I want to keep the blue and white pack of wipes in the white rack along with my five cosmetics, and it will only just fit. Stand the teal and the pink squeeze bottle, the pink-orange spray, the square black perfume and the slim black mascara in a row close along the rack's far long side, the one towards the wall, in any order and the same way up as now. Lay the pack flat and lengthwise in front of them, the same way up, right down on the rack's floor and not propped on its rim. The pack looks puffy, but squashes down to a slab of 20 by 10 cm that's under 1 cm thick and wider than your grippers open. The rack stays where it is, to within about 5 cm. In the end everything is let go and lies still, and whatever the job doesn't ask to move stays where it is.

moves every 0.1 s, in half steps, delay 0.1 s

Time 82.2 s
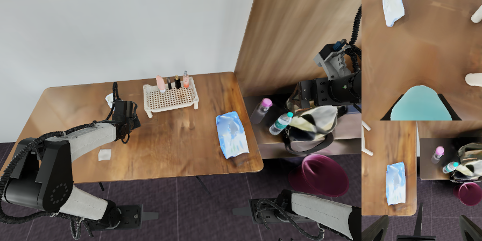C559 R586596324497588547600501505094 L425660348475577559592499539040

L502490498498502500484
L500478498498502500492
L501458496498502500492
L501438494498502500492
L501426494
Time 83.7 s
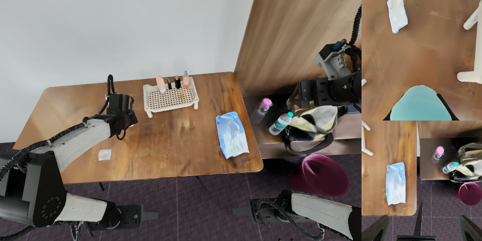C559 R586596324497588547600501505094 L425650347476577559592499539038

hold
L500504498
hold
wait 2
L498490502500504500490
L498478502500510500490
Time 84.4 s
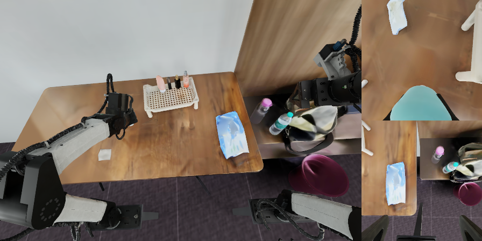C559 R586596324497588547600501505094 L425649347476577559593500538038

L501456508502522500490
L503436515502534500490
L520440536504544501490
L535456551502550500490
L553484567498556502490
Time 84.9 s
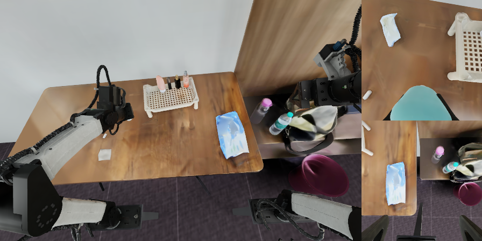C559 R586596324497588547600501505094 L426640351486576564597499523038

L559508576494556501490
L560530580489558502490
L561534578489558502490
L561526578494558501490
L562522581496558501490
